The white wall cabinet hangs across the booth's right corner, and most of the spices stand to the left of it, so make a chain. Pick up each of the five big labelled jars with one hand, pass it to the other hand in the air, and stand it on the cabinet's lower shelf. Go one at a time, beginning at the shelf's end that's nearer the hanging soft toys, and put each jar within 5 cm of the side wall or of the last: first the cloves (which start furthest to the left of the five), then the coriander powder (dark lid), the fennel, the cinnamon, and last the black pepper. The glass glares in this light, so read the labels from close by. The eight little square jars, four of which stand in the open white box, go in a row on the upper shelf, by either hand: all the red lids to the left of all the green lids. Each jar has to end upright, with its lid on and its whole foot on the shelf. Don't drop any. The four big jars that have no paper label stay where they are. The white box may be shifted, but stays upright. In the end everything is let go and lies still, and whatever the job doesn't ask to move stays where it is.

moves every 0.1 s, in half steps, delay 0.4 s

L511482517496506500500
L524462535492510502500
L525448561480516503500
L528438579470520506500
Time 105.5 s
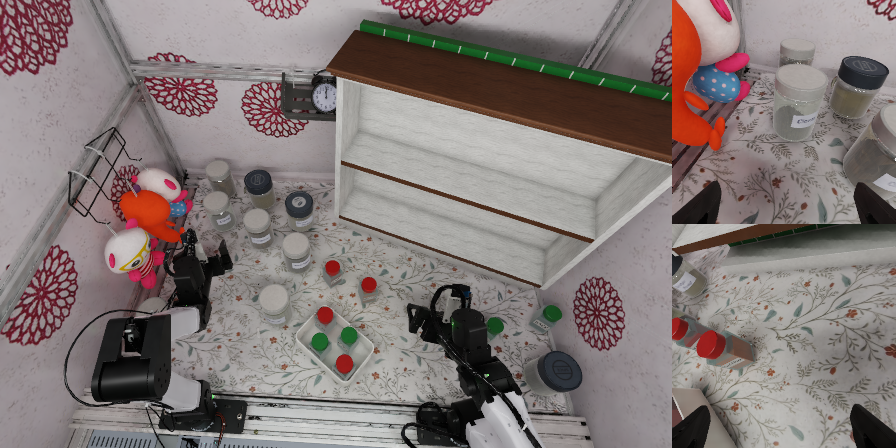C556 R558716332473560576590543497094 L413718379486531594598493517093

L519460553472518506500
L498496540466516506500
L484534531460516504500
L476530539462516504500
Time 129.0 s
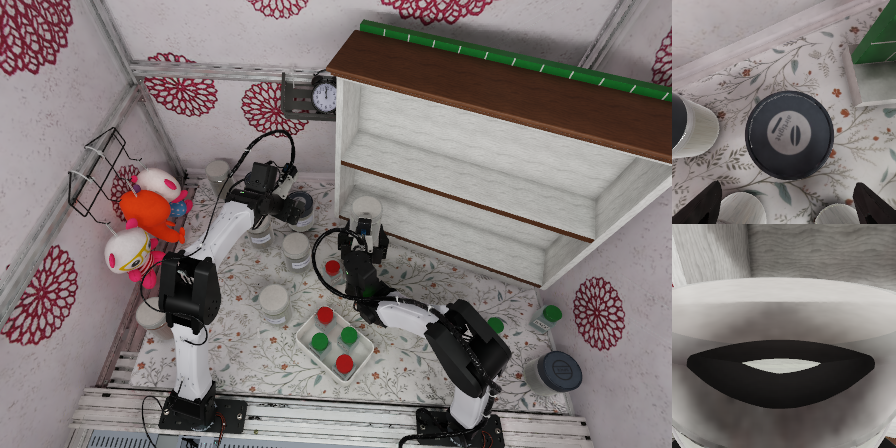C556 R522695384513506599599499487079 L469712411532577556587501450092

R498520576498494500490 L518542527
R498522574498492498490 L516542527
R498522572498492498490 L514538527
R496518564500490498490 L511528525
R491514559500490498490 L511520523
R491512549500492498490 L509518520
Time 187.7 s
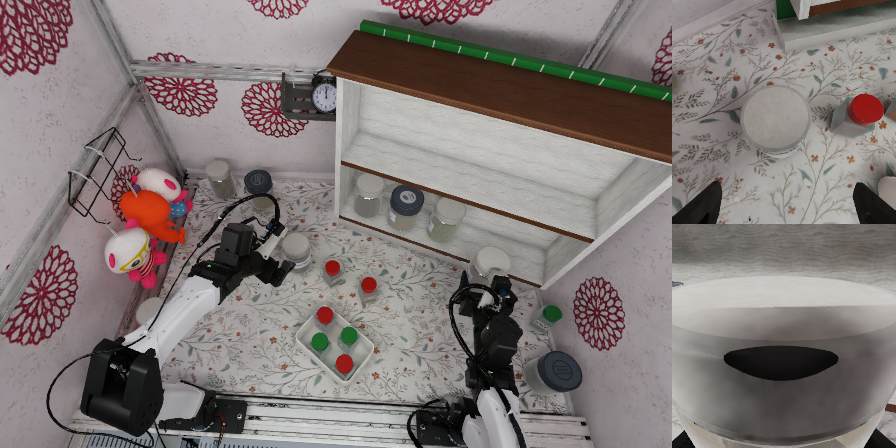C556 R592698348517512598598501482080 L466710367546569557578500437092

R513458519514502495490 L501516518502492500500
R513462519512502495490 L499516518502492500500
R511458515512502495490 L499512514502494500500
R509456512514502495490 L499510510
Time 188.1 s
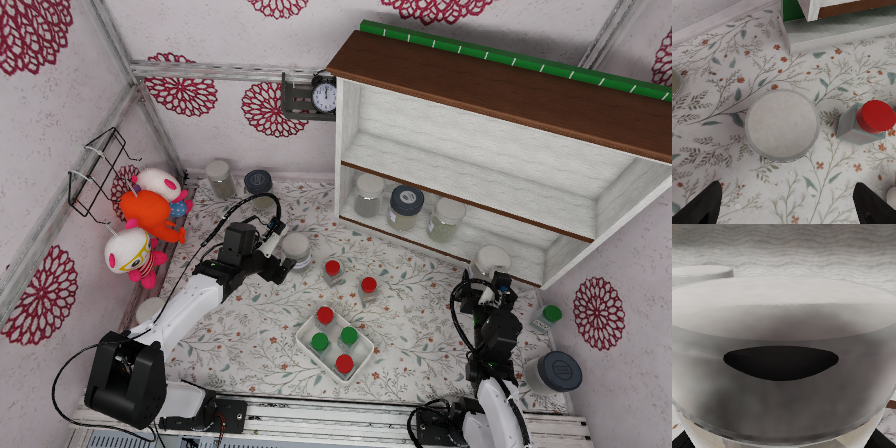C556 R594701350519514597598501481080 L467711369545568558579501438092

R505456510514500495490 L498508508
R505458510512500495490 L496510506
R507462510512500495490 L496510506
R506464508510502495490 L498510504
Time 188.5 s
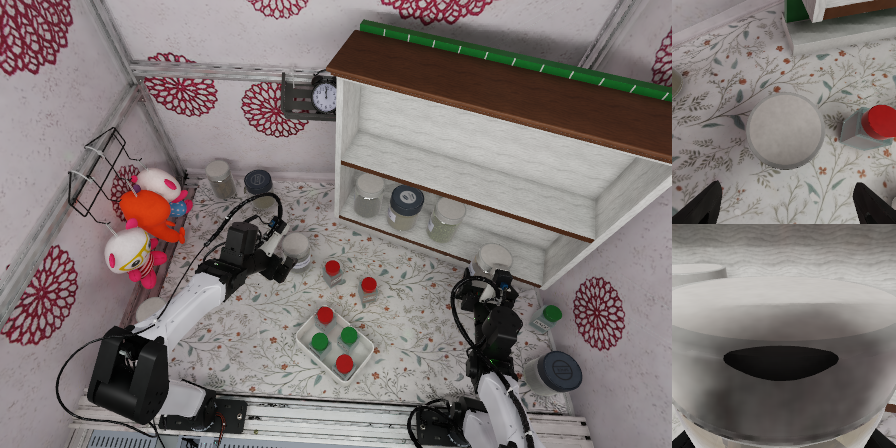C556 R595701351520514597598501480080 L467712370544567559580501439092

R504468508510500495490 L498506504
R500478504506500496490
R500490502
hold
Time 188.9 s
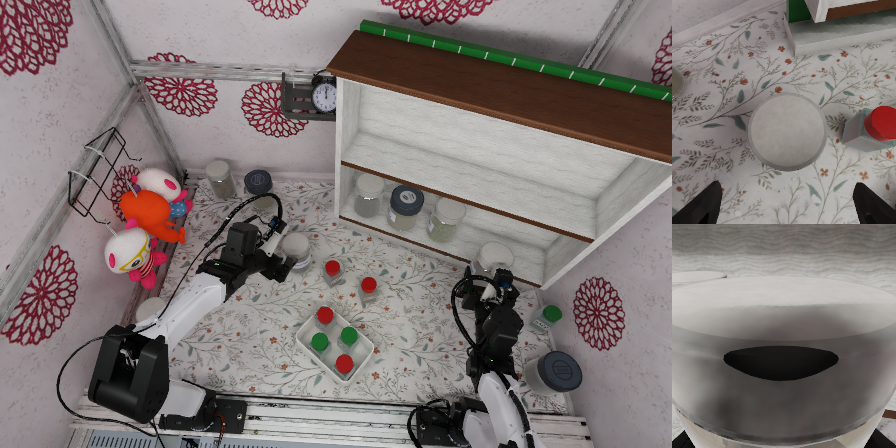C556 R596699352520511597598501480080 L467713371543567560580501440092

hold
hold
R503504516 L509490516504500498500
R506508534 L520480535508500496500
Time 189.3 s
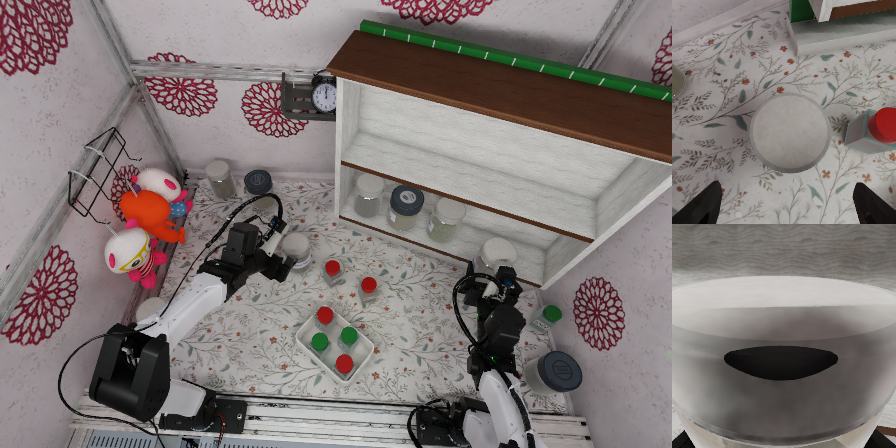C556 R596696353520508598598500480080 L467713371543567560581501441092

R509510560 L529496546508500496500
R512506573504502500490 L535504552508502496500
R512500569508502500490 L533504548510500495500
R514488567512502497490 L531504544508500498500
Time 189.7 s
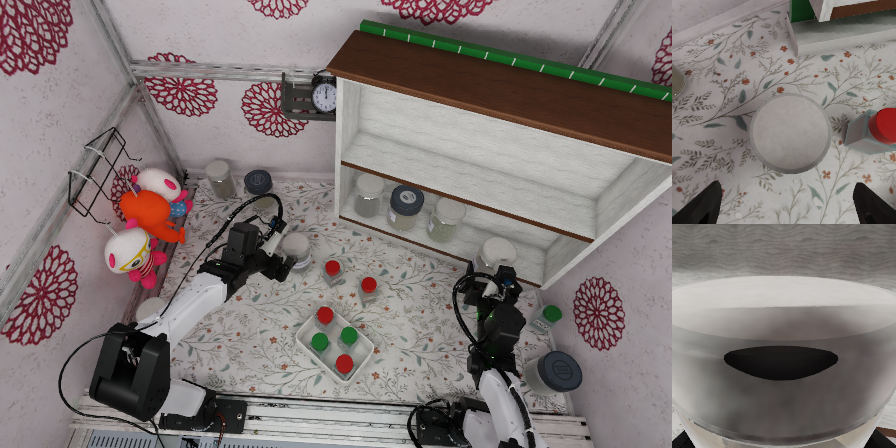C556 R596696355520509598598500480080 L467714372543567560581501441092

R511484561514502497490 L526496543510500495500
R509488558512502497490 L524492543510500495500
R507494546508502500490 L520490537510500495500
R504498534506502500490 L516494529508500498500
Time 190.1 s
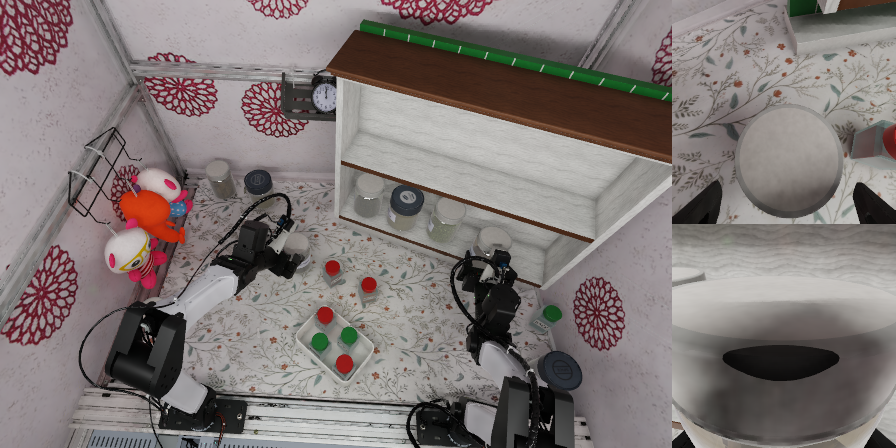C556 R599702368520512597598500480080 L472721377543568559580500440092

R503502524 L513496521506500498500
R503506518 L511496517
R503510514 L509498514504500500500
R501510514 L509500512
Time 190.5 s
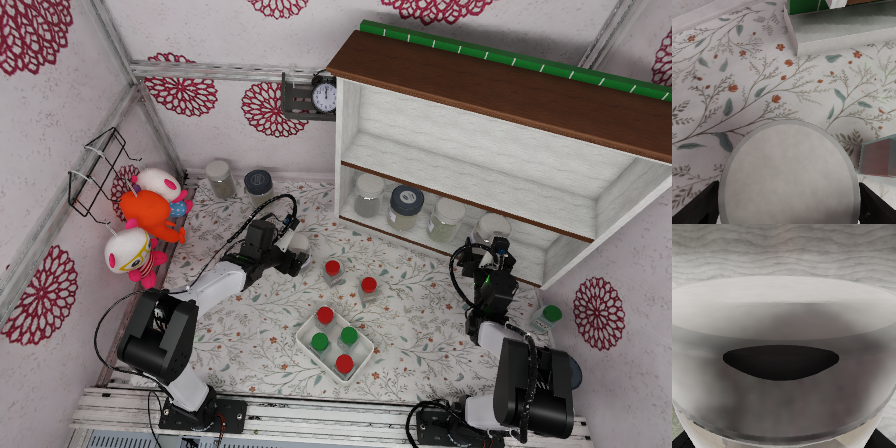C556 R601701375520509597598500480080 L474724380544568559580500440092

R501508510 L507498510
R500512506 L505496510
R502516504 L504492508
R502518502 L504492506
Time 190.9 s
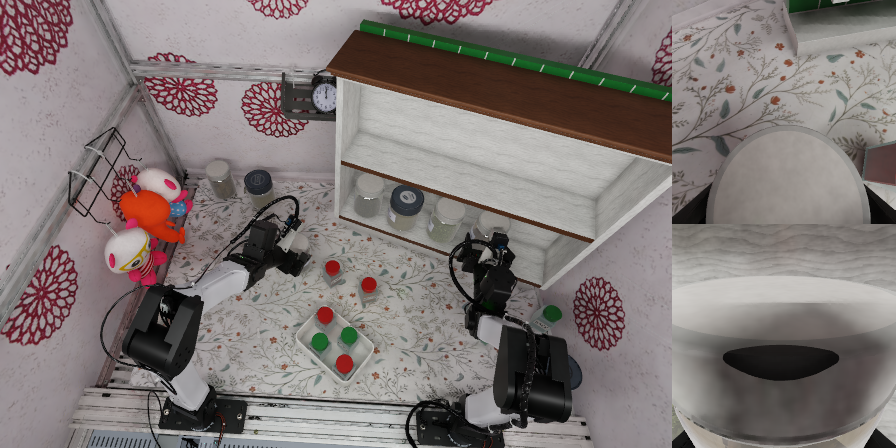C556 R602702378520508598598500480080 L475726381544568559580500440092

R502514502 L502494506
R500508500 L502494506
R500506498 L502494506
R500506498 L502494504
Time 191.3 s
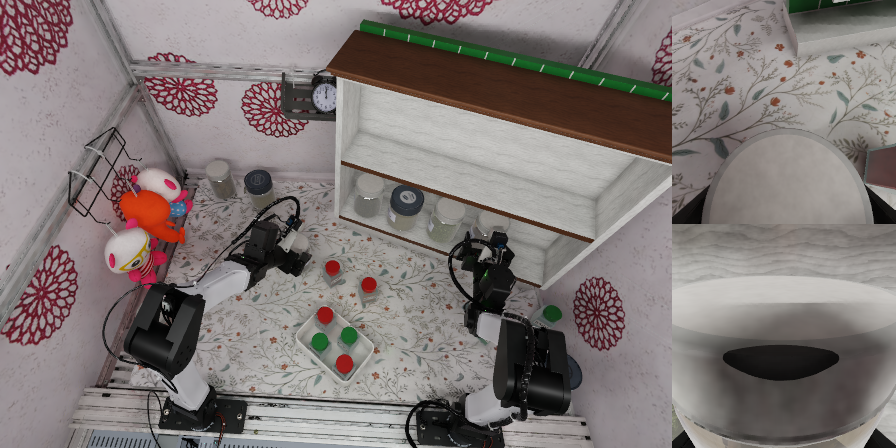C556 R602703379520507598598500480080 L475726381544567560580500440092

R500508498 L502494504
R502510498 L502492504
R500510498 L502494504
R500508498 L502494504
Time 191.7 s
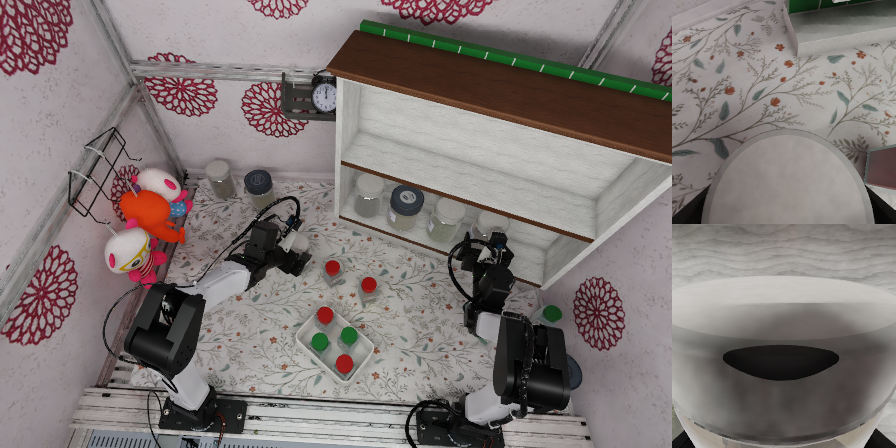C556 R602703379520507598598500480080 L475726382544567560580500440092

R500506498 L502496504
R498506498
R498506498
R498506498
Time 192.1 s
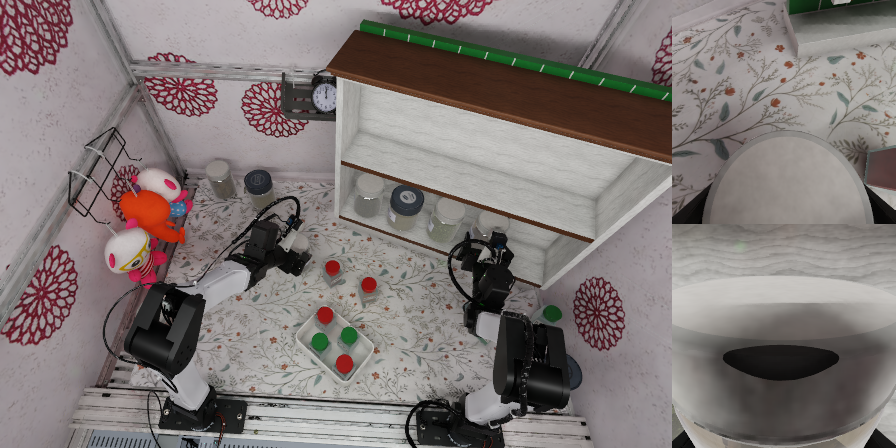C556 R602704379521507597598500479080 L475726382544567560580501440092

R498506498
R498506498498498500514 L500500500498500500473
R498504498498498500514 L500500500498500500473
R498504498498498500511 L500500498498500500486
R498512498 L498500498498500500487
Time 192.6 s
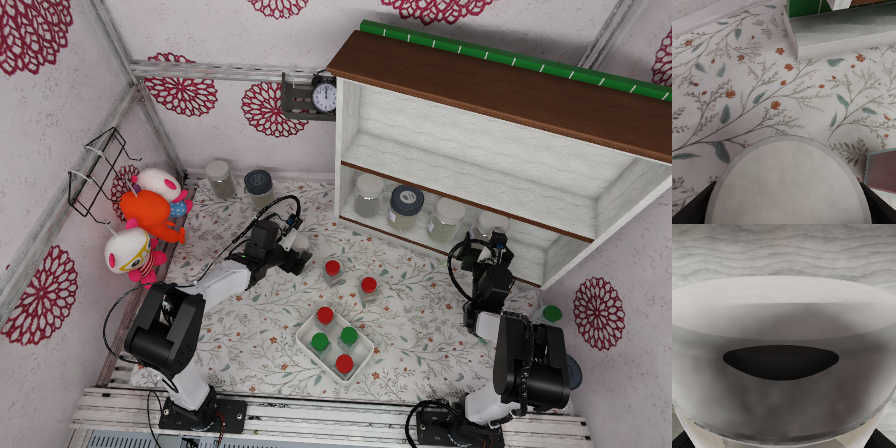C556 R602704379521507597598500479080 L475725382544567560580501440092

R498514498 L498500498498500500487
R500514498
R497510478
R492506460
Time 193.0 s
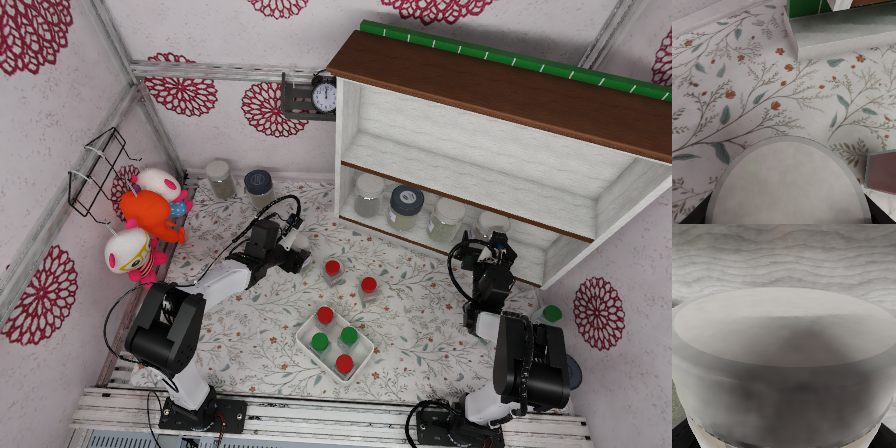C556 R602703379521505598598500479093 L475725382544567560580501440079

R486506437 L498482494
R484500425498498500500 L498464492
R486502435496498500500 L497458490498500500490
R484498437496496502500 L499430490
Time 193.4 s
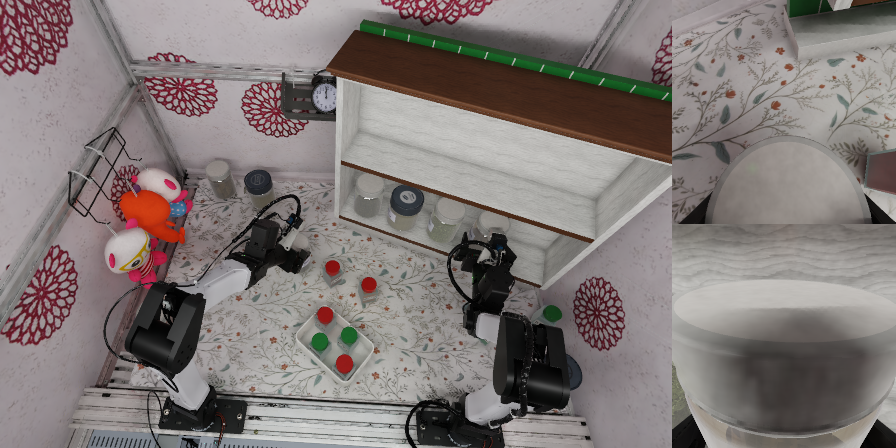C556 R601705375521508597598500479093 L475725382544567560580501440079

R482496435496494502500 L504400494504502496490
R487502447496494502500 L506402498508502494490
R477498447494488502500 L510394491508510494490
R467498448490482503500 L513400481506516494490
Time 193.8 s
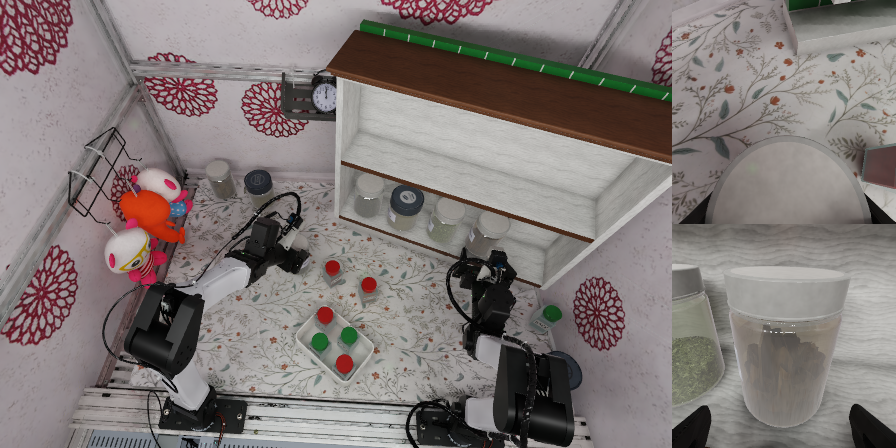C556 R598704365520507598598500480093 L475724381542571556580499440079

R458494438488476503500 L517400473504522494490
R444470431492468500500 L532378458506534494490
R432460428490460499500 L543362446506544496490
R424480430484456499500 L555380439506550496490
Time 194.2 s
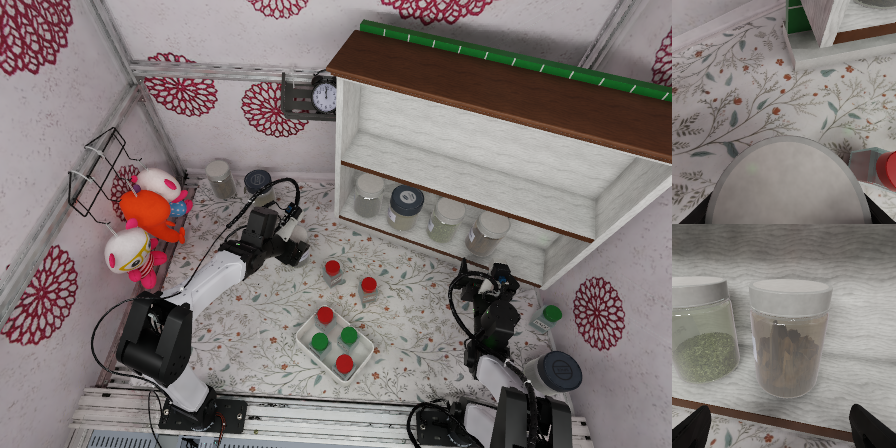C556 R595700356515505599599500485093 L476712381544570556579499439079

R422498438478456499500 L560410433504550496490
R429516450474462501500 L560450429498546498490
R425524452476460501500 L564470426498546498490
R419516450482460501500 L570470430500546498490
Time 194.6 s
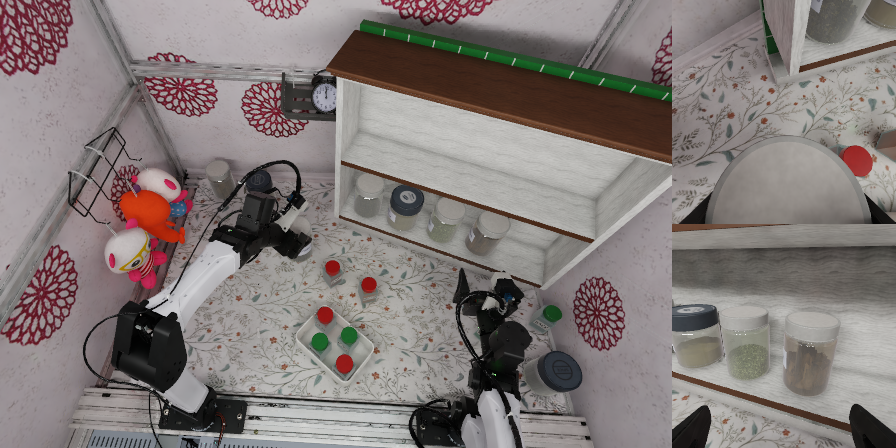C556 R586686343500496600600497500093 L480694379552568551570499429079

R421506454488462501500 L569472438502542496490
R422500458492464500500 L573472438504544494490
R424496460494468500500 L575474438502544494490
R434494466496472500500 L569476442502542494490
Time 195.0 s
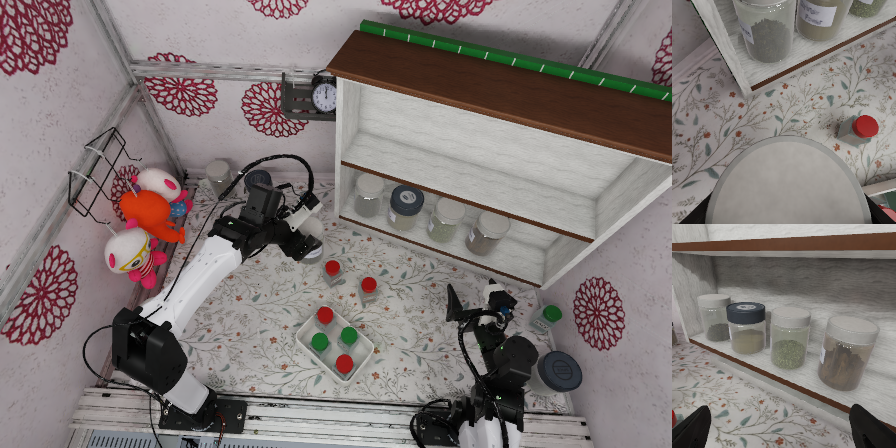C556 R575687334479503598598497521093 L491689368562570537552499415079

R432488466498474500500 L571472442502542494490
R430486468498474502500 L571470440502542494490
R430484468498476502500 L567470442502542494490
R437484480500482504500 L567470440502542494490
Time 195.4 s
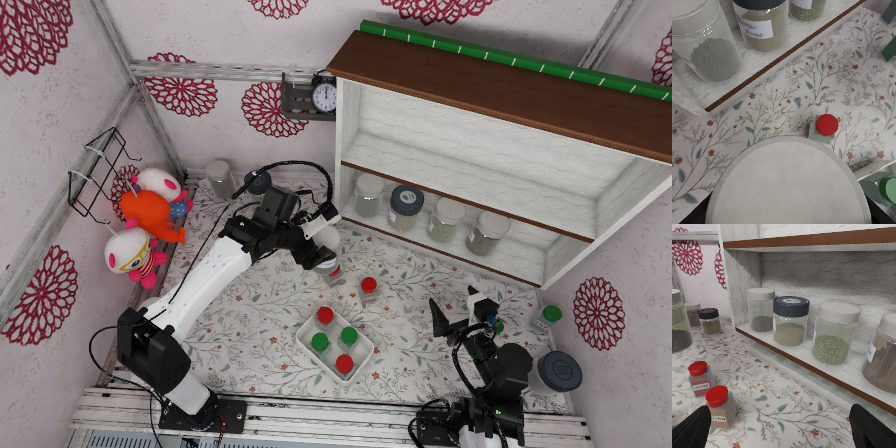C556 R563687329461505592592498539093 L500686361567569526537499407079

R447486491500490504500 L559474443500540494490
R454486499500494504500 L551476445500536494490
R466486506502500504500 L543480451498532494490
R487482511504506504500 L530484462498524494490
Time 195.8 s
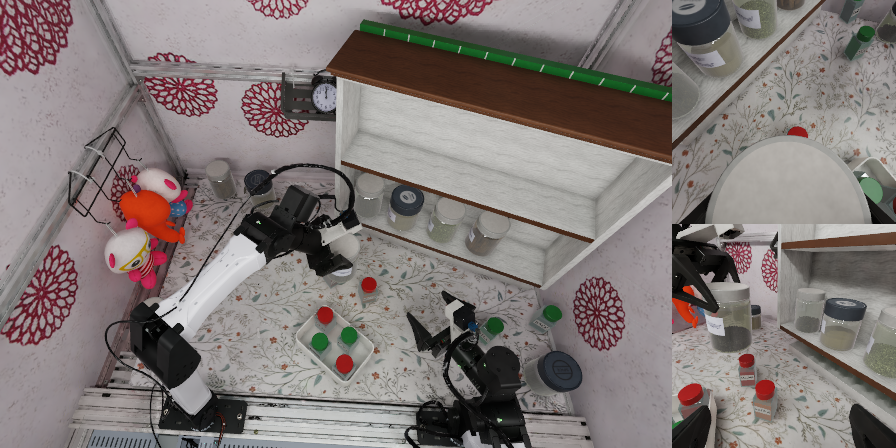C556 R549687324444506583583499556093 L510683354571569514520500402079

R491482515504506504500 L526484468498520494490
R493484518504506504500 L524484471500518494490
R487488519 L525482473500518494490
R487486515502502504500 L525482473500518492490
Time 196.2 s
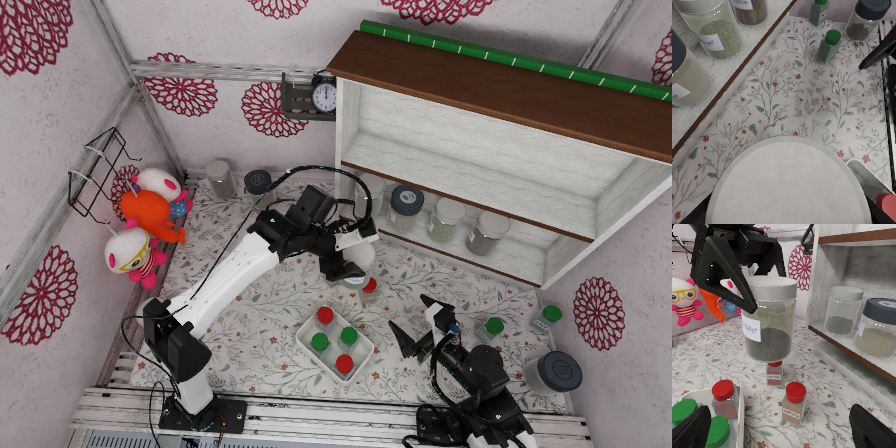C556 R540688322436508577577499564093 L517680348572569505507500400079

R489486513504502506500 L523482475500518492490
R491486513504502506500 L521484477500518492490
R489486511504500506500 L521484477500518492490
R488490509 L521484477498516492490
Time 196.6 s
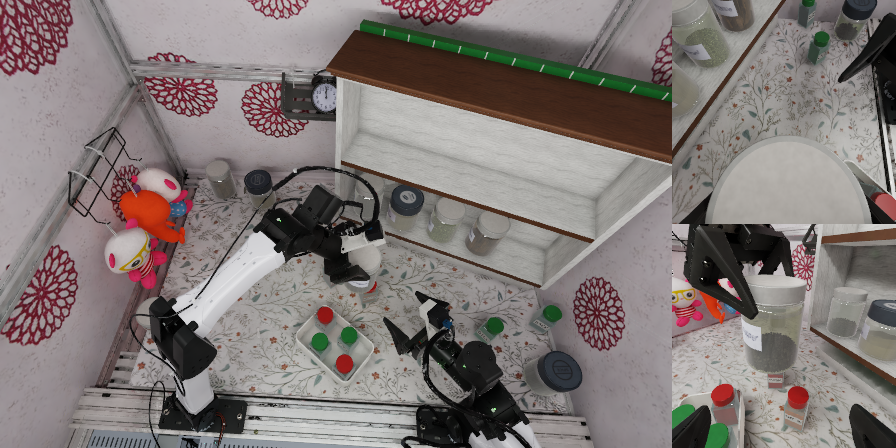C556 R537688324437508577577499564093 L520679346572569501501500400079

R494492508 L515486479498514494490
R498490504 L511488481498512494490
R502492504 L509490483498510494490
R504492504 L507490486498510492490
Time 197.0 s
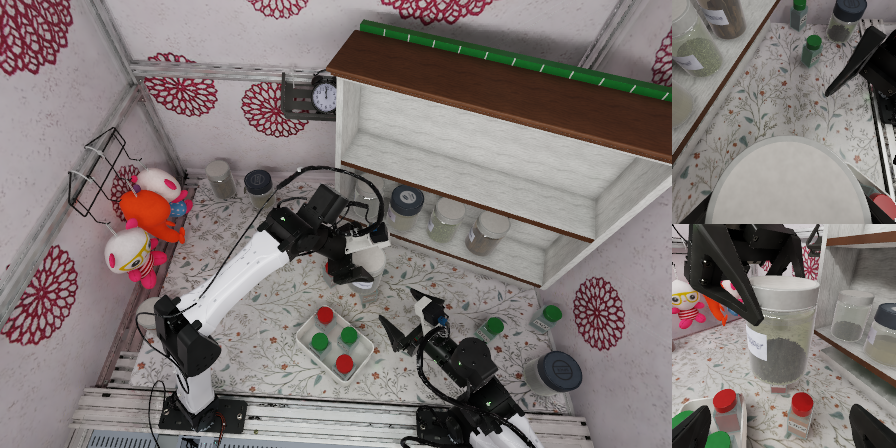C556 R535688325436507576576499565093 L522678345572569499498501400079

R504494504 L509490485498508492490
R504496504 L509490485498508492490
R504496504 L507490490500508494490
R502496504 L506492492500506494490
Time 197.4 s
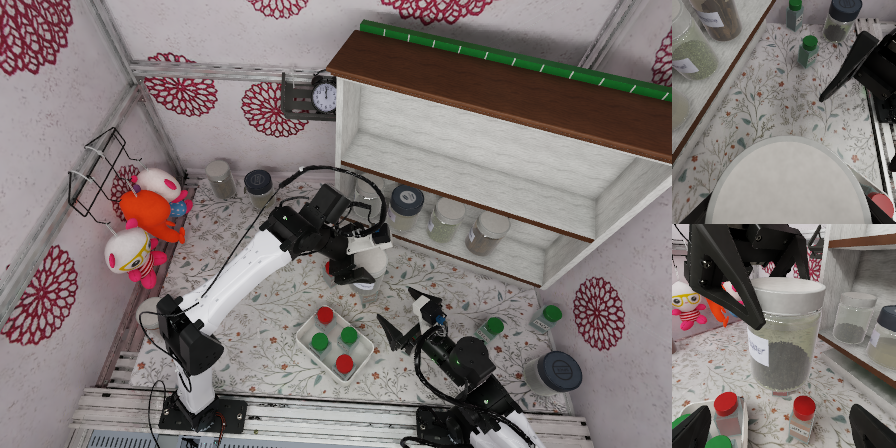C556 R534687325435506576576499565093 L523678344572569498497500400079

L504494496
L502496500
hold
hold
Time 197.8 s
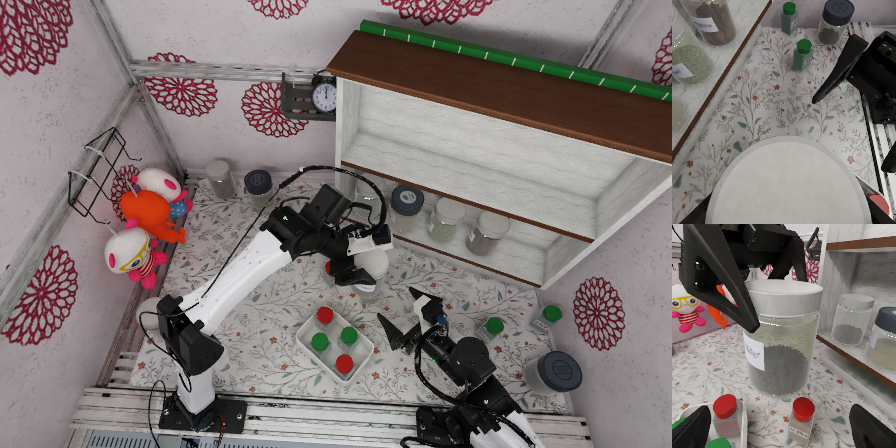C556 R535687326436505577577500564093 L523677342573568495493499400079

hold
hold
hold
hold
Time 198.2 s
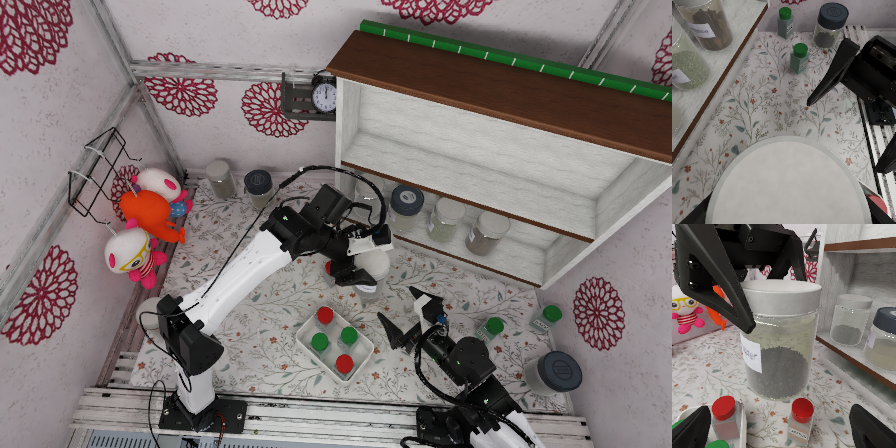C556 R535687326436505577577500564093 L524677342574567494492499400079

R491490511
R483482523502500502500
R466484544
R459474550506500504500
R461462546510498507500
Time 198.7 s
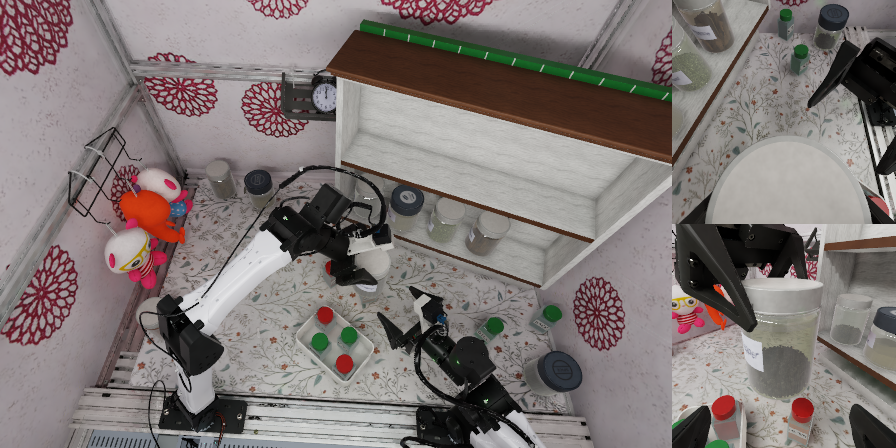C556 R534688327437507577577500564093 L524677342575566494492500400079

R466450540515500509500
R472444534517500511500
R474446528517500509500
R477452523515500509500
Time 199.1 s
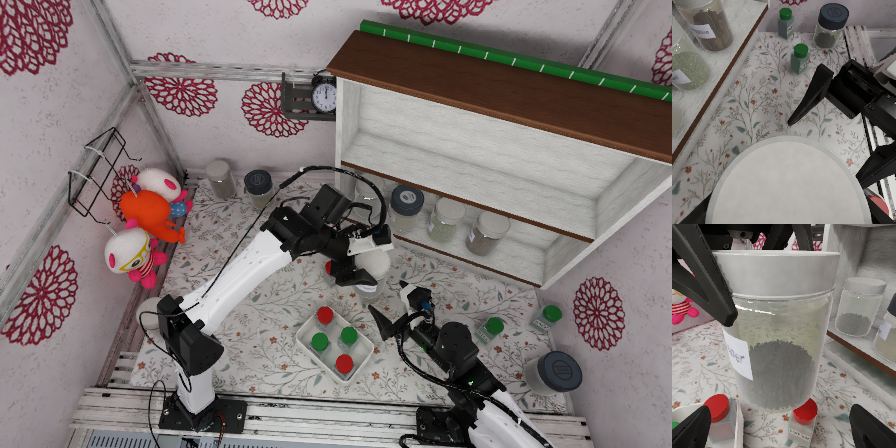C556 R529693334437514576577501564093 L524677342574567494492499400079

R481458517512500507500
R483464515510500507500
R487470513508500506500
R487474513508498506500
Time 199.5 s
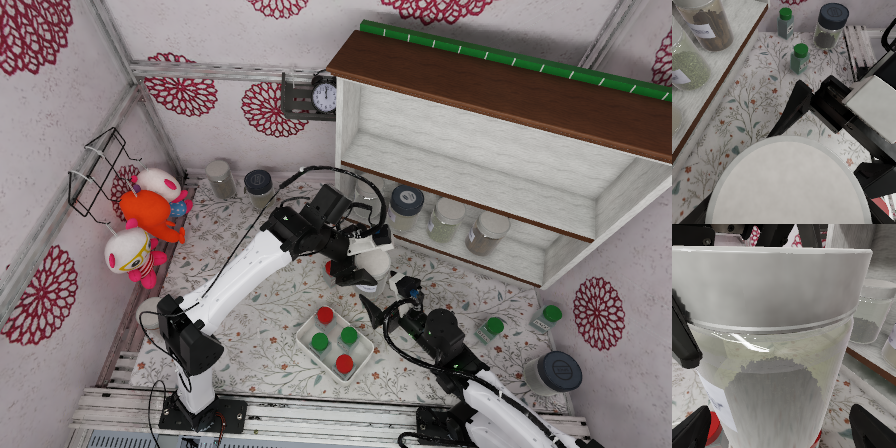C556 R525692339437512577577501563093 L524677342574567494492499400079

R487476513506498504500
R487476511506498504500
R490472507506498504500
R492470502508498504500
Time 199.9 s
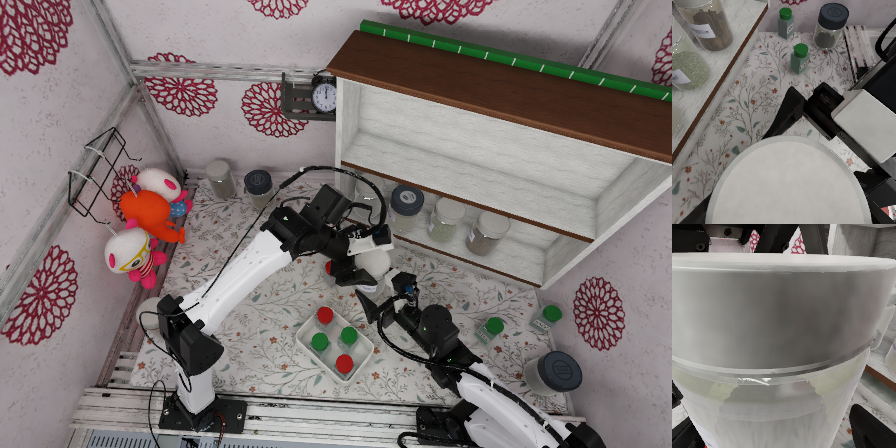C556 R523693342437511577578501563093 L524677342574567494492499400079

R494470500506498504500
R494472500506498504500
R494472500506498504500
R494472500506498504500
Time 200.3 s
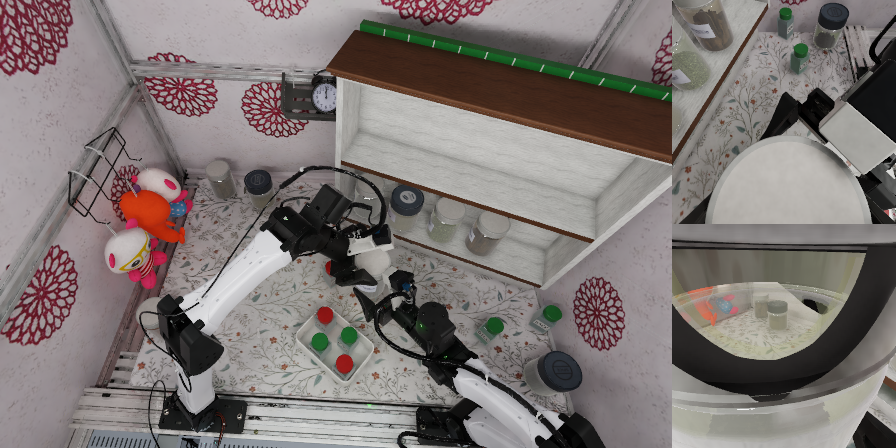C556 R523693343437511577578501563093 L524677342574567494492499400079

R494476500506498504500
R496484498
R498494498
hold
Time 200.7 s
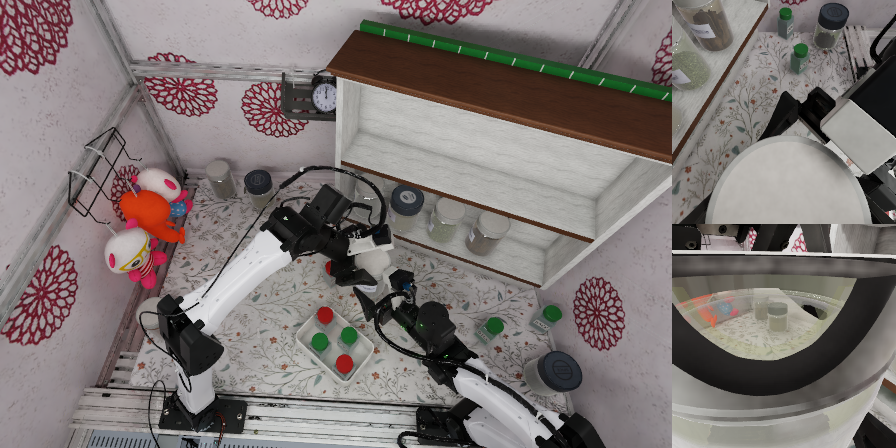C556 R522691343437510577578501563093 L524677342574567494492499400079

hold
hold
hold
hold
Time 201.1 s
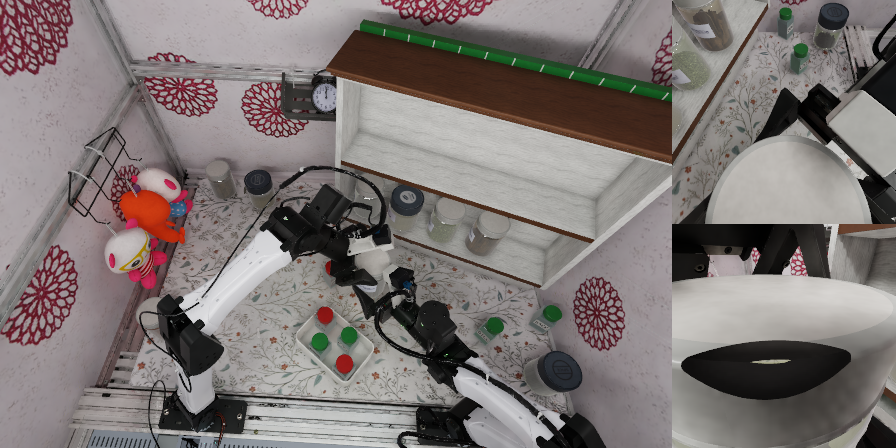C556 R522690343437508577577500563093 L524677342574567494492499400079

R500500498500500500473
R500500498500500500473
R502502502500502500485
R504502502498502500487
R504502502498502498487
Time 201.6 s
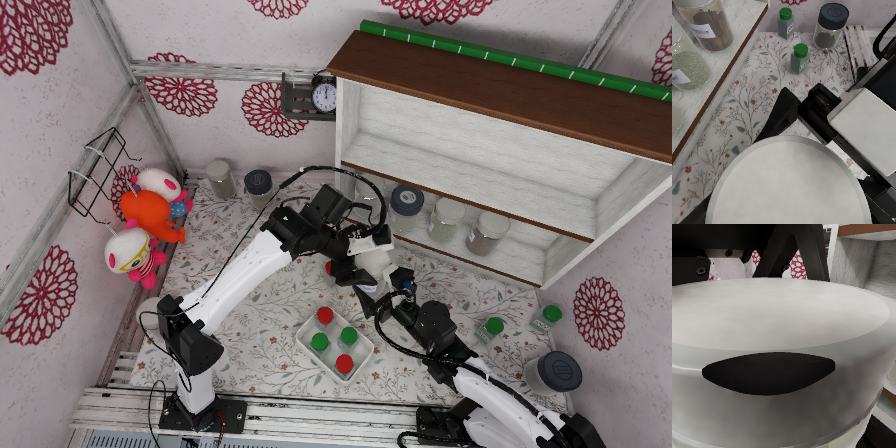C556 R521689343436507576577500564081 L524677342575566494492500400079

R502502502498502498487
hold
R502504502
R502504504
R502502502
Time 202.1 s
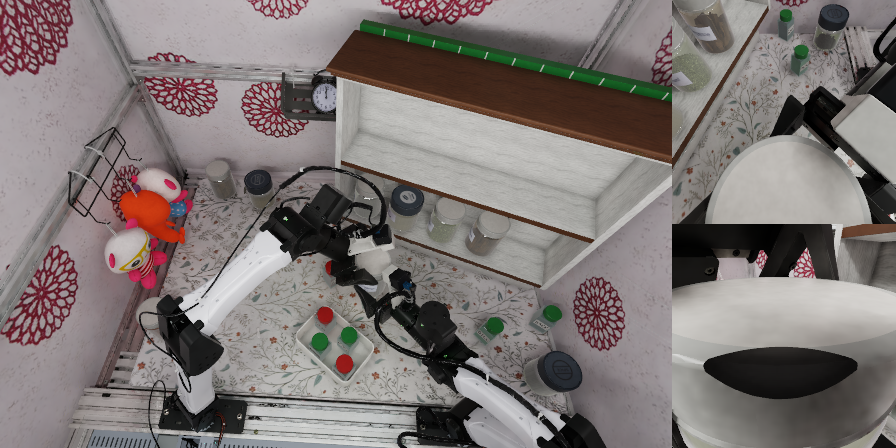C556 R521689343436507576576500565080 L524677342575566494492500400079

R502504502
R502504502
R502504502 L500504498
R500504502 L500504498
R500504502
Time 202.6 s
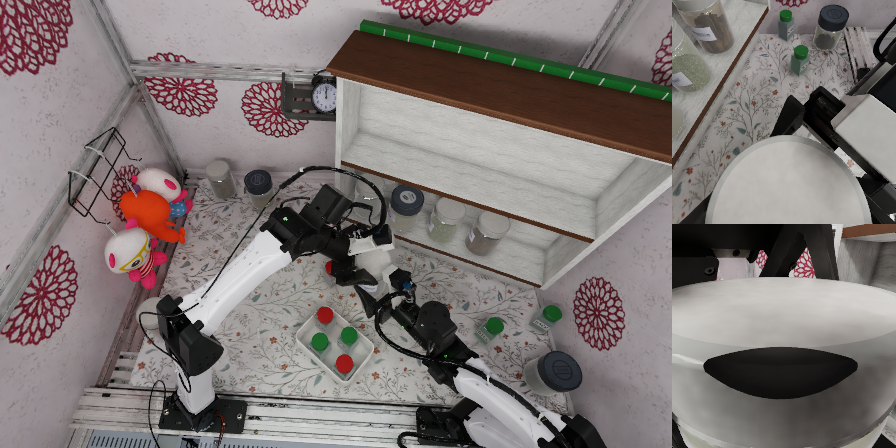C556 R521689342436507576576500565080 L524676342575566494492500400079

R502504504
R502504504
R502504502
hold
R500504502 L498504500500500502514
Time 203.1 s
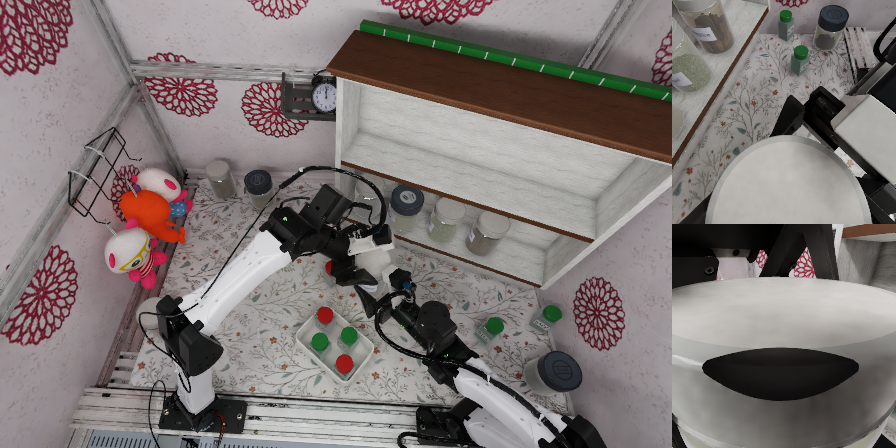C556 R521689342436508576576500565080 L524676342575566494492500400079

R502504502 L498504500500500502514
L500502500500500502511
R496486496506498504490 L502498504
R494480494508496506490 L502498504
R496480496508496506490 L502496504
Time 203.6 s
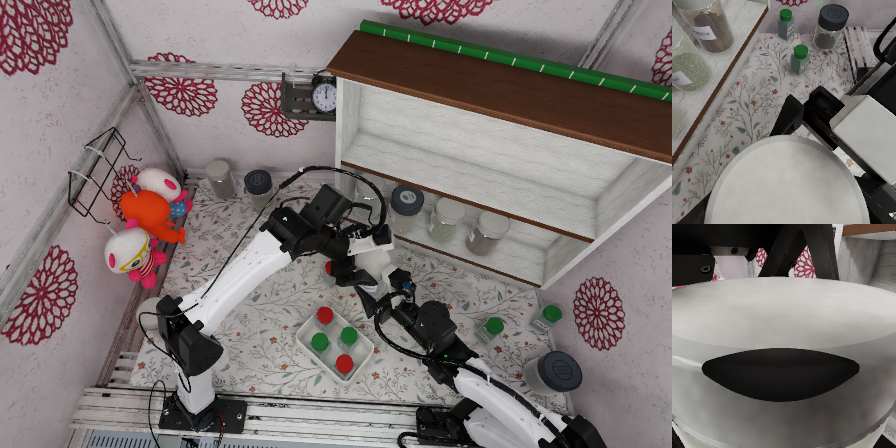C556 R522691343437511577578500563080 L524677342574567494492499400092

R498482498508498506490 L486482509502498498500
R496482496506496506490 L471466514504496496500
R496488494504496504490 L453450513504496496500
R498496496 L438438509
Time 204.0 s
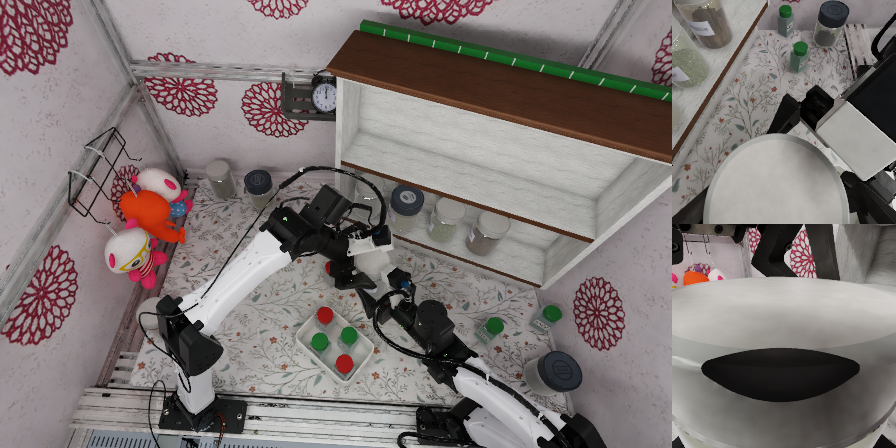C556 R522692343438512577578500563080 L523677342574567494493499400092

R520520493496504498490 L438436497
R544542492492512494490 L441446485
R552550491490514493490 L455464479
R568544496490522495490 L455490477496498500500
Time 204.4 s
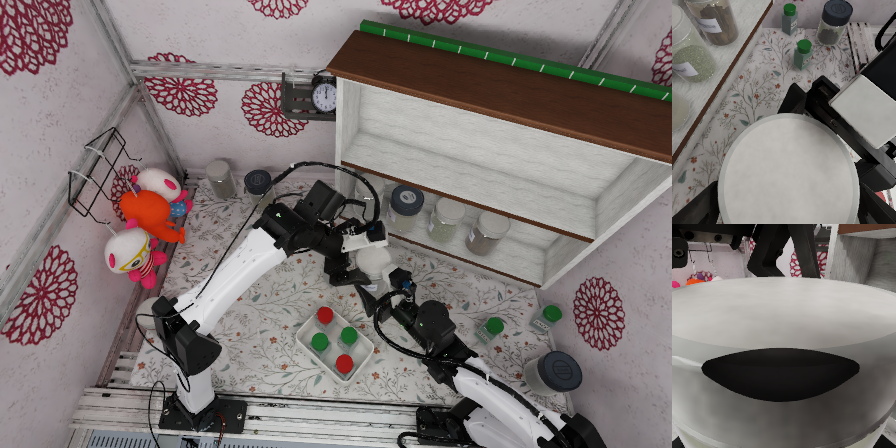C556 R522689343437508577578500563080 L516672345574567498496501400092

R582536497492528494490 L453508477494494502500
R588532497492532494490 L451520477494492504500
R592532499490534495490 L458522470498488500500
R594538499488536495490 L466526460500486498500
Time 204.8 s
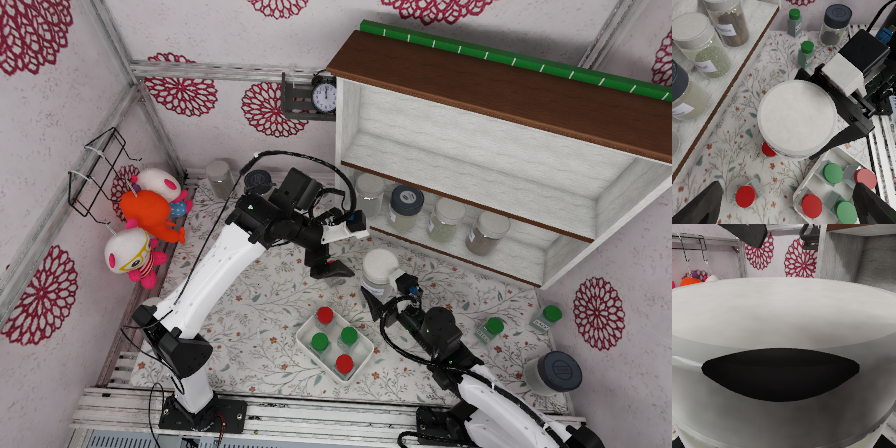C556 R528692341441508580580500559080 L509666343574567499497503400092

R594546499486536495490 L473524453502486498500
R596548499484538495490 L482520457504480494500
R596546499484538495490 L488526459504478494500
R590542497484536495490 L488534465502476494500
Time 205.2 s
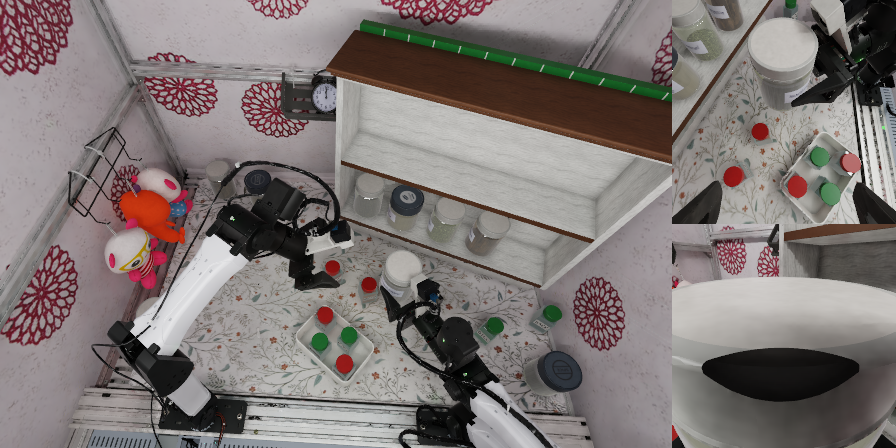C556 R541690341454504589589500546080 L501671336572570499500499400092

R592544495484538497490 L492538468502472494500
R592546495482538497490 L496540470502470494500
R584544495482534497490 L499538474502472494500
R580524494486534499490 L501536480502472494500
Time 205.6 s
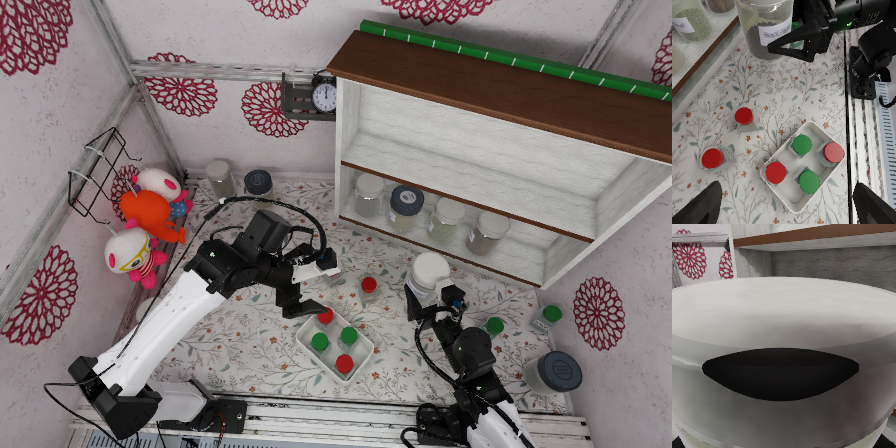C556 R556689340472502596596500528080 L495675324572569505507500400092

R574504492492534500490 L501540482502472494500
R572486492496534500490 L503544480502472494500
R582484495498538500490 L503550476502470494500
R590486497498542500490 L505552476502468492500
